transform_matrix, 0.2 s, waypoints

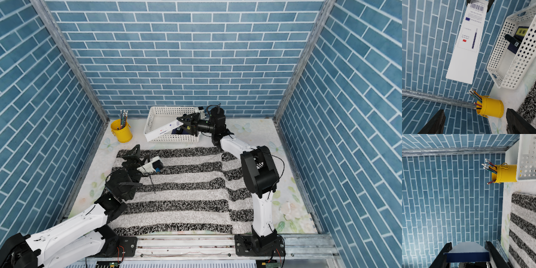R 463 32 264, 24 97 -2, -2 -1 -100, 41. L 309 187 238, 99 -11 -2, -5 -31 -95, 73. Camera -125 -60 871, 65 0 -76, 0 -100 0
right matrix: 0.970 -0.022 0.242 0.463 -0.243 -0.014 0.970 0.032 -0.018 -1.000 -0.019 0.264; gripper: 0.041
left matrix: -0.094 -0.050 0.994 0.309 -0.946 -0.306 -0.105 0.187 0.309 -0.951 -0.019 0.238; gripper: 0.073

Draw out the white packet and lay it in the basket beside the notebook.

right matrix: 0.970 -0.022 0.242 0.463 -0.242 -0.014 0.970 0.032 -0.018 -1.000 -0.019 0.264; gripper: 0.031
left matrix: -0.062 -0.031 0.998 0.307 -0.987 -0.148 -0.066 0.159 0.150 -0.988 -0.022 0.246; gripper: 0.071
